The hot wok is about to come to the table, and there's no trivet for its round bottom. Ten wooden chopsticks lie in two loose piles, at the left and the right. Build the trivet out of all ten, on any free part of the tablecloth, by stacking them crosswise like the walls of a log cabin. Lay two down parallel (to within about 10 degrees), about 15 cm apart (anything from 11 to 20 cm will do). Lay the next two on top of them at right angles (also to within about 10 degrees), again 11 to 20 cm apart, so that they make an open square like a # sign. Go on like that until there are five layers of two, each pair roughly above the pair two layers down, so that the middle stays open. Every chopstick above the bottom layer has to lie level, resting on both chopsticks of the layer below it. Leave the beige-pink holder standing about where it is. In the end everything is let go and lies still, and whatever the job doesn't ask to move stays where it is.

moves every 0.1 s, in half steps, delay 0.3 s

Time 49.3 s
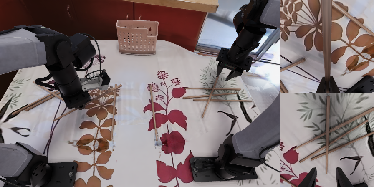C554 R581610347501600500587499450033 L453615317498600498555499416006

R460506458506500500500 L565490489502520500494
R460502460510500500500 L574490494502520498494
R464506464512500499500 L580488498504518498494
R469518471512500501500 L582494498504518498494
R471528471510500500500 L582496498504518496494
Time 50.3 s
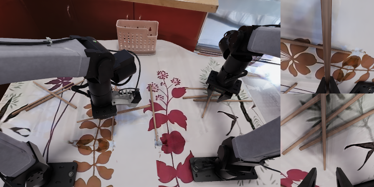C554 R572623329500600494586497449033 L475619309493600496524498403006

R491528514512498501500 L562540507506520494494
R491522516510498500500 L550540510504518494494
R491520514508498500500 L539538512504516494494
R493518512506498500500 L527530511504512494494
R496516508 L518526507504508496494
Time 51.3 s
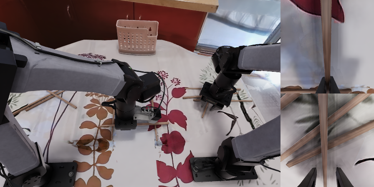C554 R571635328500600499586499448033 L490633308495600499504499400006

R498500504 L496482500
R498500502502496502467 L490458504500494502500
R498500502502496502467 L482436507500486502500
R498500502500496502487 L469414517500472500500
R498500502500498502495 L461400528502460496500
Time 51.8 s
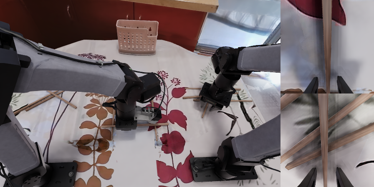C554 R571636329500600499586499448023 L490634308495600500504500400032

R498500502500498502495 L444402533502450496500
R498498502500498502495 L435412529500448500500
R498490502 L429422527498448502500
R498480502 L427428527498448500500
R494460504 L425432528500446500500
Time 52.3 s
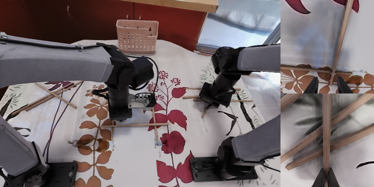C554 R571636329501600499586499449006 L486624312496600500516501401032

R490440504 L425434528500448498500
R484424507502492502495 L425436528500448498500
R478416505502486502495 L424440530500448498500
R470416503500470502495 L423444528500448498500
R464420500496458502495 L423448526502450496500
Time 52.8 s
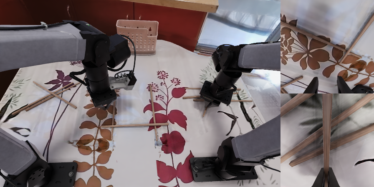C554 R571633330501600499587499450006 L470614320495600498549500413032

R460424498496450500495 L423450526502450496500
R458426498496446500495 L423452524502450496500
R454432496494444500495 L423454526504450496500
R454436500494444500495 L423458524504450496500
R450444500494444500495 L423460524504450496500
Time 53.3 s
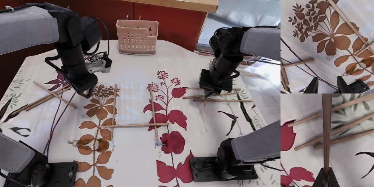C554 R565621334501600502595500469006 L454609327496600497573501432032

R448454500492444500495 L423462524504450496500
R446462499490444500495 L423468524504450496500
R444464501492444500495 L421476522502450496500
R440470503494444500495 L421484520500450496500
R438474501494444498495 L423490520498450496500
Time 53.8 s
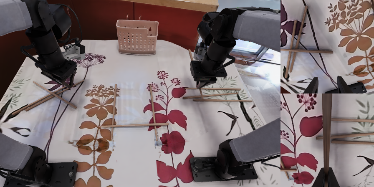C554 R556611337500600503600500504006 L438605334497600498591502458032

R438484501494446498495 L427496517498450496500
R440492501494446498495 L433496515500452496500
R460494498496462498495 L455494510502464496500
R464500496496462500495 L463494512504464496500
R466502496498460500495 L465496514506462496500
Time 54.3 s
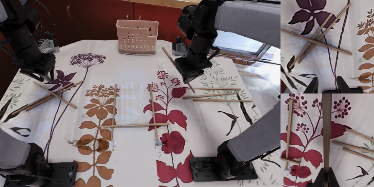C554 R544608340500600502593499536006 L422605337498600498599502484032

R470502499498466500495 L471496517506464496500
R470504503500462500495 L471498517508462498500
R474504505502462502495 L477498515508462498500
R476504507504464502495 L477498513506464498500
R478506507504464502495 L480502509506462496500
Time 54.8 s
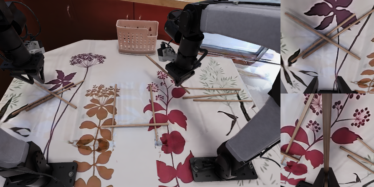C554 R537611339502600498580500560006 L413607337499600496600502506032

R480508505504464502495 L482504507504462496500
R482514501502462502495 L484506505504460496500
R486512499500472500495 L490506504502468496500
R488514495500474500495 L490510502502470496500
R488516495500474500495 L488510499502472496500
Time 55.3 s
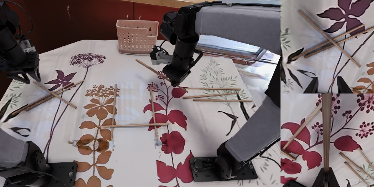C554 R534613339501600500565500576006 L409607338498600499597502524032

R488514495500478500495 L490508500500476496500
R490508496500486500495 L494504502502482496500
R492504498500492500495 L498502504502486496500
R494504496 L498502504502490496500
R494504496 L498502502500490496500
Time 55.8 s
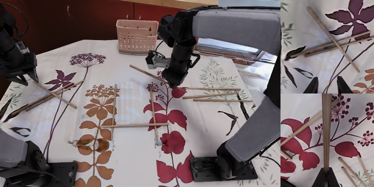C554 R533615339501600500553500585006 L407608338498600499593502536032

R494504496 L498502500500492496500
R496504496 L500502500500492496500
R498502498 L502500500500496496500
hold
hold
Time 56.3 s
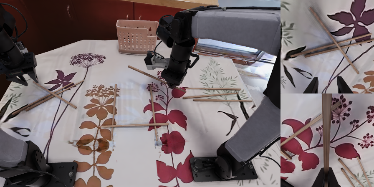C554 R532615339501600500551499586006 L406609338498600500592502540032

hold
hold
hold
R486498503500494500495 L516504503500492500500
R472498507500488500495 L534510506500486500500
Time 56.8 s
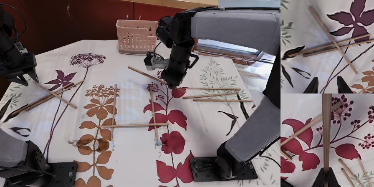C554 R532615339501600500551500586006 L407609338500600500591500541032

R447498513500474500495 L550518506500474500500
R431492525504466502495 L562526505500466500500
R424496530506460502495 L556532505502458500500
R427504529504460502495 L548534504504452502500
R435520527504458502495 L538538506506448502500
R439530529504458502495 L534540510506448502500
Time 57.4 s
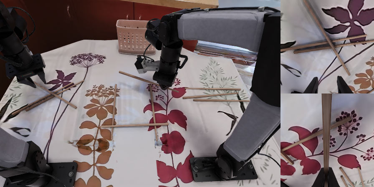C554 R524617340502600498539501592006 L413612338501600498586501552032

R449540528506456502495 L525544511508448502500
R455546528506456504495 L521546511508450502500
R467542526508462506495 L516552509506458502500
R475538525508468504495 L514554509504464502500
R485532517506478504495 L512550511504478502500
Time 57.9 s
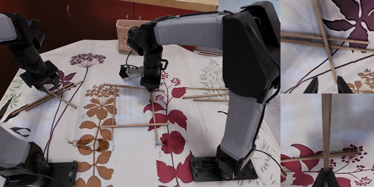C554 R514624341503600497516503599006 L419619338501600498569501573032

R492530510504486502495 L510542508506488502500
R498524506502492500495 L508532508506496502500
R498518506 L506526508
R500512504502498500528 L504522508
R502508502502498500528 L502522504
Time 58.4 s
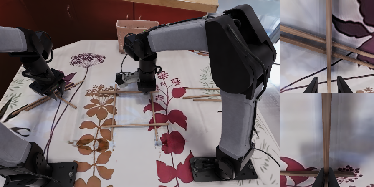C554 R509632344501600500498500600006 L421630337501600498551501586032

R502494500500500498520 L502518500
R502480502 L500516498
R510456502 L500512498
R518432503 L500508498
R536412506 L502506498
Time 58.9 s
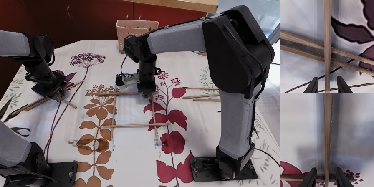C554 R509634345501600500496500600033 L421633338501600500550500586032

R552398506 L502506498
R572394509 L502504496498504502468
R582396510 L502504496498504502468
R588408508502502500500 L502504496500502502487
R590418504 L500504496500502502494
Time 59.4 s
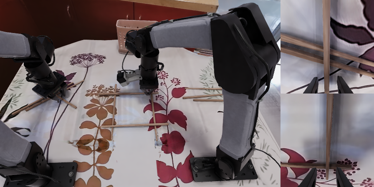C554 R512628345501600499496501600033 L421634338500600501550499586022

R594428502 L500494496500502502494
R596434501 L500484496500502500494
R598442497 L504462494
R599450491500498498500 L504440492
R601460487 L511416486500510502494
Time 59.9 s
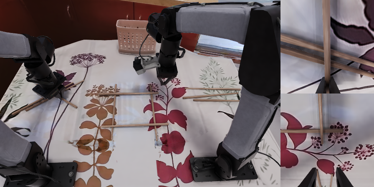C554 R527616349500600501499499600033 L421634338501600501550499586006

R601466485 L514394491502518502494
R601470487 L525390485504534502494
R601472487 L529394475502546500494
R599476485496496498500 L540408460498554500494
R597478485 L546414456498558502494
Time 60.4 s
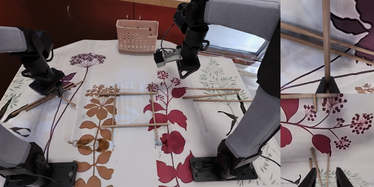C554 R545611352500600502500498600033 L423626337501600500554499584006

R591480482 L556430457500560502494
R583484482 L560442461500558502494
R557484479 L541456472502542500494
R549486480498496500500 L535470482502542500494
R545488482 L533478488504542500494
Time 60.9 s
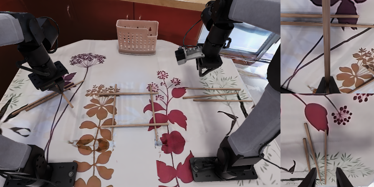C554 R563611354500600502501498600033 L432614332501600500577500563006

R539488482 L528480491504536500494
R537488484 L526486493504540500494
R531490485 L520490497504540500494
R529490487 L518492499504538500494
R529492487498502500500 L516496501504538500494
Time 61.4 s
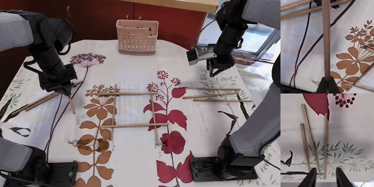C554 R572611354500600501500499600033 L440613329500600498591500542006

R525494489 L514500505504540500494
R525496489 L514504507504542500494
R520496491 L512502507504532500494
R520498491 L510506506504530500494
R522500493 L512508509504530500494
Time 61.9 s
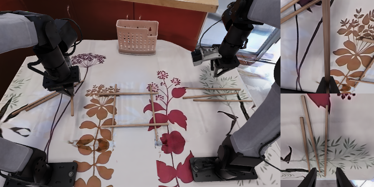C554 R576611354500600501500499600033 L443613329500600499597500523006

R520500493 L510506506502524500494
R516500493 L508502506502516500494
R510498494 L504498506502510500494
R508500494 L504496506504508500494
R508500494 L504496504504508500494
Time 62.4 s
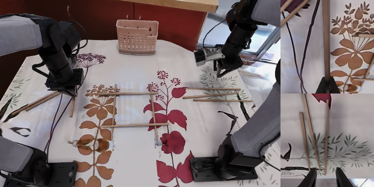C554 R579611353500600501499499600033 L444615329500600499600500508006

R508498494 L504496504504506500494
R508498494 L502496504
R506498494 L500496502
R502500496 L500496502
R500500496 L500496502
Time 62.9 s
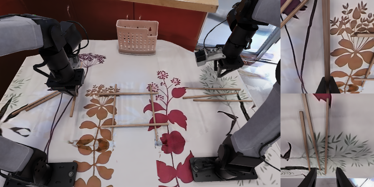C554 R579611353500600501500499600033 L445615330500600499600500505006

R500500496 L500496502
R498500496 L500496502
R500500496 L500496502
R500500496 L500496502
R498500496 L500496502
R498500496 L500496502
R500500496 L500496502
R498500496 L500496500
R498500496 L500496502
L500496500
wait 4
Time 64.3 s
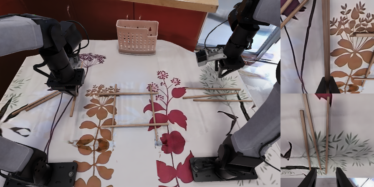C554 R580611353500600501500499600033 L445615330501600500600499504006

hold
R508512502 L514498495
R516524503 L528498491
R522544505 L553498483
R523560511 L567498475
R519570521508500498500 L575500472498494500494
R517570527510500496500 L577502472500490500494
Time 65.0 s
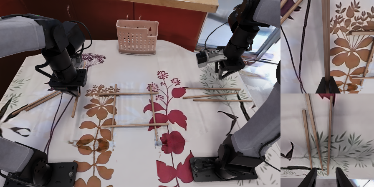C554 R580613351500600498501502600033 L448615329501600500600499501006

R514564533514500497500 L575510476500488500494
R514560535514500497500 L577518478500486500494
R512550535514500497500 L577534484500486500494
R510544533514498497500 L575548488498486502494
R511534531514498497500 L562560493498486502494
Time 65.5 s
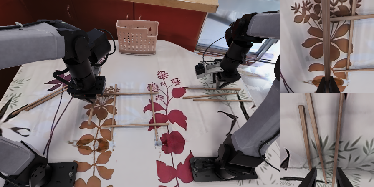C554 R582626349499600494501506600033 L464615322501600501600499497006

R511530529512498499500 L550566494498486502494
R511524529512500499500 L532566500500488500494
R509524526510500498500 L516568497498490502494
R507520522510500498500 L506562496498492504494
R507518522510500498500 L504554498498492504494
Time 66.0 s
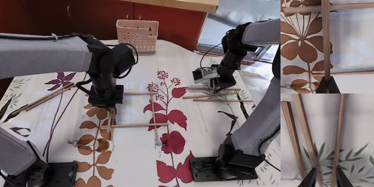C554 R583633349499600496501504600033 L477622318502600501600498499006

R507514520510500498500 L500544498498494504494
R507512520508500498500 L496538498496494504494
R507512520508500498500 L492532498496496506527
R507512520508500498500 L492530496494496506527
R507512520508500498468 L488516493494496508520
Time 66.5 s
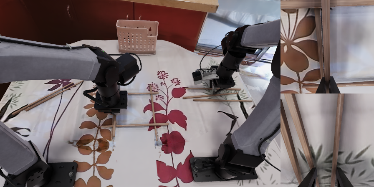C554 R583635350500600497501503600033 L480628318503600502600497501006

R507512520508500498468 L486504493494496508500
R507510520508500498487 L478482497494500508500
R505502518508500498495 L470458503494502508500
R505502516506500498495 L457438512496510506500
R503502514506500498495 L447428521496516504500
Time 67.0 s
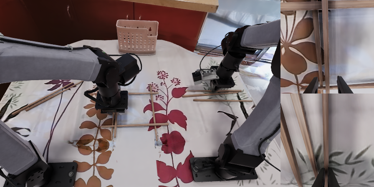C554 R583635350500600497501503600006 L480629319503600502600497501032

R503494514506500498495 L431432521496522506500
R503484514506500498495 L425442518494528508500
R499462512506500498495 L419450516492530508500
R495440512506500498495 L419454518492532508500
R486418509508508498495 L419458520494532506500
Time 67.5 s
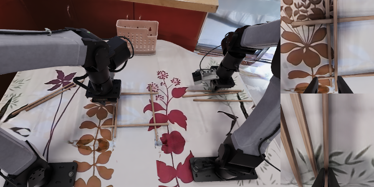C554 R583635350500600497501503600006 L474618324504600503600497496032

R476398503506516498495 L419460520494534506500
R463392488506532498495 L417464520494534506500
R451392480504544498495 L417466522494534504500
R441404469500554500495 L417472522494536504500
R440412467500562500495 L415476520494536504500
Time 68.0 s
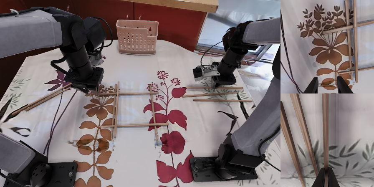C554 R582630351500600499504501600006 L459610330502600502598499482032

R434420465500564500495 L417482520494536504500
R432426463502566500495 L417486520494536504500
R430432463502568500495 L415494520492536504500
R430438463504570500495 L415500520490536504500
R430448461502570500495 L413510518488536503500
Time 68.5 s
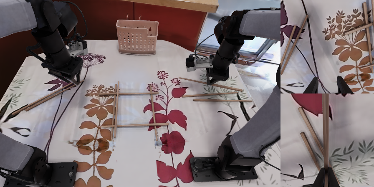C554 R571620348501600499531501595006 L443604337501600503594500466032

R428454459502570500495 L415514516488536501500
R428464459502570502495 L417518512490534502500
R430472459500568502495 L423520510490534502500
R454474464500554502495 L448520506492528502500
R459478468500554500495 L456520506492528500500
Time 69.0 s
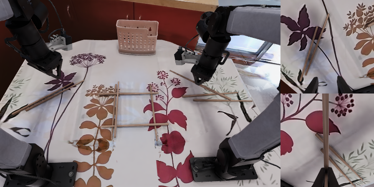C554 R557615343501600500562500579006 L426603342500600504587502451032

R463480470500556500495 L458522506494526500500
R467478472502546502495 L464522506494520500500
R469480474502546502495 L466522508496520500500
R475482479502548502495 L470524509496522500500
R475480483504542502495 L470524507496518500500
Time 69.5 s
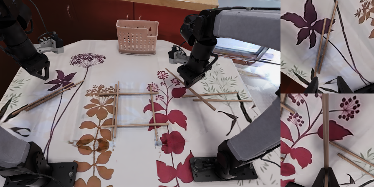C554 R547615340501600499582500557006 L416605342499600501579501439032

R475480487504542502495 L472526505496518500500
R477482489504542502495 L476528501494518500500
R476484491506544502495 L476530499494518500500
R480484493504532502495 L482530497492512500500
R480486495504530502495 L480534493490512498500
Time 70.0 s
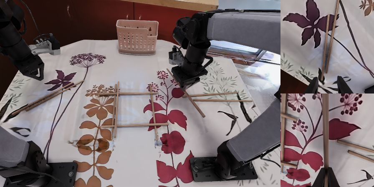C554 R543616337502600497593499536006 L412606343499600503572503431032

R478488497506530504495 L480536491490512498500
R480488497506524504495 L482536489490508498500
R484486499506516504495 L488534489490506498500
R488484499504510504495 L492530492490502498500
R488484499504508504495 L494528492490502498500
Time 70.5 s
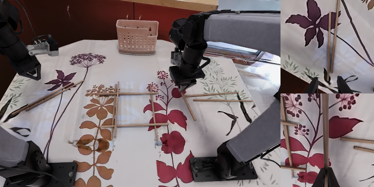C554 R541616336502600497598499519006 L409606344498600504566504425032

R488484499504506504495 L494528492490500498500
R488484499504504504495 L494528492490500498500
R490484502504504504495 L494524492490500498500
R492484502 L496514494
R496484504 L498504498
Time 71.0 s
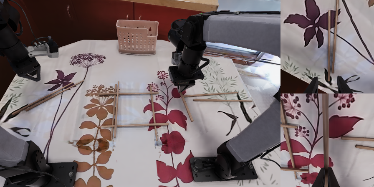C554 R540616336502600497599498514006 L409608343498600503564503424032

R496484504
R496486504
R496488502
R498492500
hold
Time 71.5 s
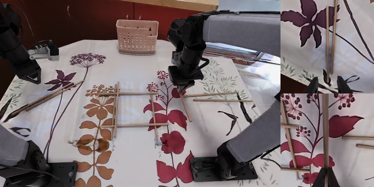C554 R540616336501600498599499513006 L408610343499600500564500423032

hold
R502500496
R502502496
R502502496
hold
hold
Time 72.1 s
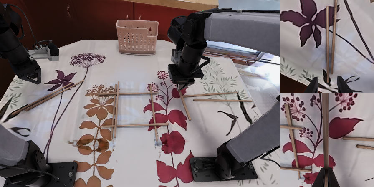C554 R539614336500600500599500513006 L408610343499600500564500423032

R486500493 L488502489
R473498489 L477504481
R451500482500504498495 L456510464
R437500477500508498495 L444516451
R429510475500512498495 L438518449
R431520477498514498495 L438514455510506502500
R437540479496516496495 L440518463514508505500
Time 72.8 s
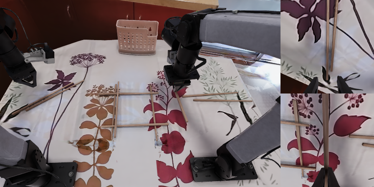C554 R534614334500600500599500515006 L403613339500600496566497425032

R439556485498518496495 L442524467514510507500
R446570493500516498495 L451538476512510507500
R452580502502516500495 L459546484512510507500
R470584505502516500495 L468546494512510507500
R482586503500512498495 L474546501512508507500
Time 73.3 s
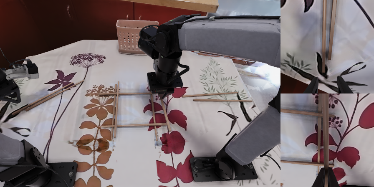C554 R522615327501600499599499512006 L392619327502600494568494427032

R490572506500510498495 L482542507510506506500
R492562506500506500495 L488542509508504506500
R496554506 L492536510506504504500
R498550502 L494530510506502504500
R500544500500502498528 L494524508506502504500
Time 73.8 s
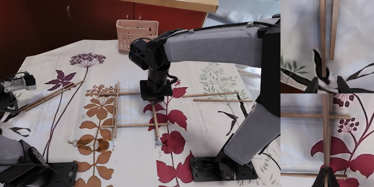C554 R516625326501600499600499505006 L387629323501600497565497424032

R502540500498502496528 L496520506506502504500
R504526498498502496520 L496518504
R504514498 L498516504
R514490501498494496500 L498512504
R524468503498488496500 L498508504
